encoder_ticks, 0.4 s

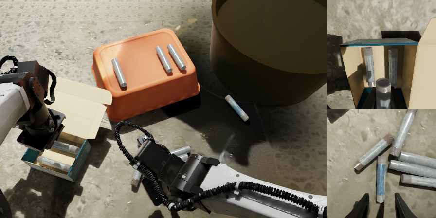R joints 56 81 45 -34 8 23, 182 4 71, 30 21 -93, 54 -84 -2, 38. L joints 8 93 65 -61 -7 -62, 278 290 88, 0 12 -99, 94 -34 -4, 20. Camera 0 4 720, 51 -2 -86, -1 -100 1
2688,2966,2565,1657,2134,2305,38,2139,3109,2789,1355,1971,1343,20

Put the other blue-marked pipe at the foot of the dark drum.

2700,2982,2555,1705,2166,2325,39,2153,3085,2767,1395,1941,1345,0
